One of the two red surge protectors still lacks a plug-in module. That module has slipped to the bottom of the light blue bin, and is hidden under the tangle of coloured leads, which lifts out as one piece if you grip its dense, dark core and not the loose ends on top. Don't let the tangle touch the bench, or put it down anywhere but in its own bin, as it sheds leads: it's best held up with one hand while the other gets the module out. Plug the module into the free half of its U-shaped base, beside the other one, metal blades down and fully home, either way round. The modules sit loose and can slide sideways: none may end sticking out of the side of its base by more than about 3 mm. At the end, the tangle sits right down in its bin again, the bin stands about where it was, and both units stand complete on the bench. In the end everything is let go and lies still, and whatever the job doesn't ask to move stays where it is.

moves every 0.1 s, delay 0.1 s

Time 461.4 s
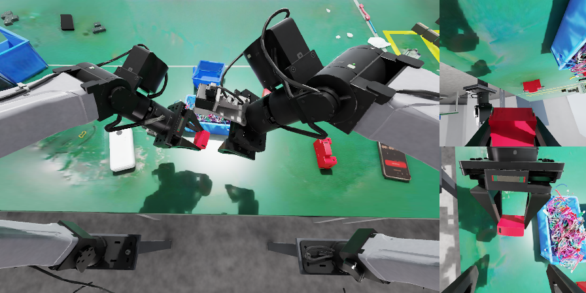C564 R499593302443581515515493599077 L487608305569572494525485596042

R498500505509508500500
R496502506509508501500
R496501507510508501500
R495498509510509502500
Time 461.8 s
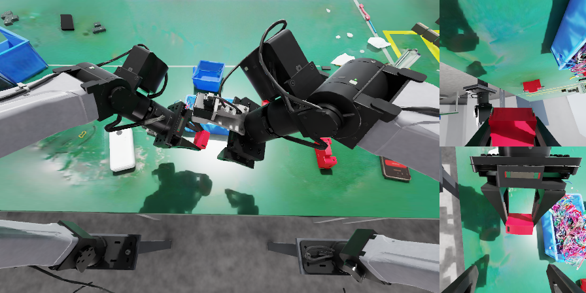C564 R499595298444581516517492598077 L487608305569572494525485596042

R495496510511508503500
R497495512510508503500
R499494514509507503500
R499493515509506503500
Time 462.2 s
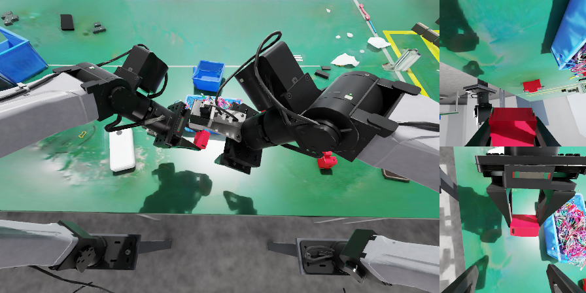C564 R498596297444581519519490598077 L487608305569572494525485596042

R499494514509506502500
R500494514508506502500
R500494512507505502500
R499495510506503502500
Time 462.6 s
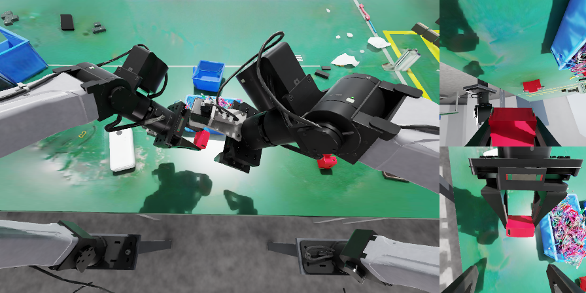C564 R498595298444580523522488597077 L487608305569572494525485596042

R498497506504502501500
R499498504
hold
hold
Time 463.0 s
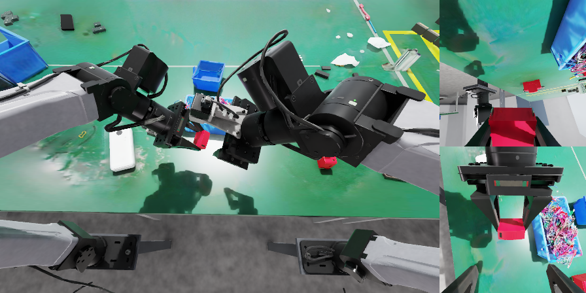C564 R498594301444578528524483596077 L487608305569572494525485596042

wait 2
R493509502499499501493
R488517505499498502493
R488518505499498501491
R486523505498498500495
